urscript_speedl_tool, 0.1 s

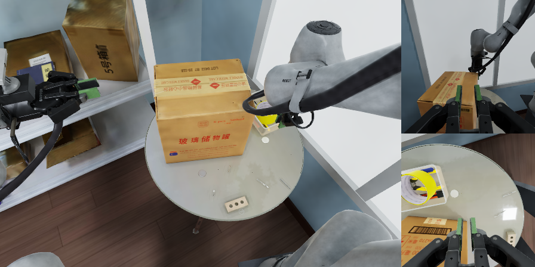R 264 663 477, 2 100 1, 28 1 -96, 16. L -231 418 389, 95 0 31, 31 0 -95, 25. Camera 838, 1 84 55, 100 -1 0

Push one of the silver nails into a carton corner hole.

speedl(in_tool([-0.061, 0.100, -0.002, -0.02, -0.01, 0.75]), a=5) # right
rq_move(209) # right
speedl(in_tool([0.000, 0.000, 0.000, 0.00, 0.00, 0.00]), a=5) # left
rq_move(184) # left
